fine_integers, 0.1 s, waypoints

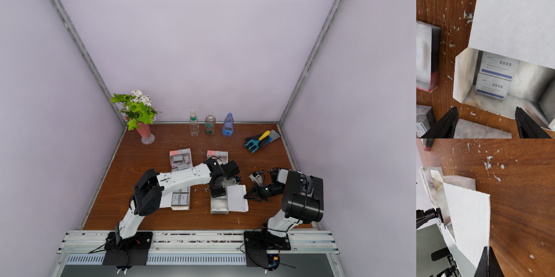R 187 -241 51, -1 77 -64, -2 -64 -76, 1. L 217 -89 92, 16 -6 -98, -97 -20 -15, 63. Camera -120 -47 889, 64 0 -77, 0 -100 0
18720,-24098,5128,-22704,132,164,108,21741,-8921,9175,-23788,19477,-2573,6350

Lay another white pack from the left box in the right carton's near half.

18691,-24135,5136,-22684,227,112,0,24047,-6042,11724,-26816,15146,-3243,6444
